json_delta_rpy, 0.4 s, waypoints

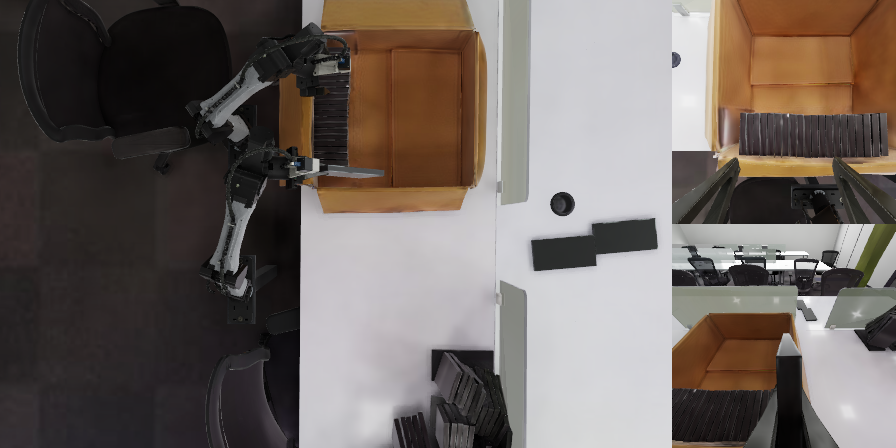R 270 110 380, 94 -2 -34, -1 -100 3, 15. L 271 362 316, 48 0 -88, 0 -100 0, 93. Camera 358 -8 1991, -4 -1 -100, 100 1 -4

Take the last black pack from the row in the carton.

{"right": {"position": {"x": 11.9, "y": -0.7, "z": -87.7}, "rotation": {"roll": 1.2, "pitch": 25.4, "yaw": 0.4}, "grip": 0.00}, "left": {"position": {"x": -0.2, "y": -0.3, "z": -0.1}}}
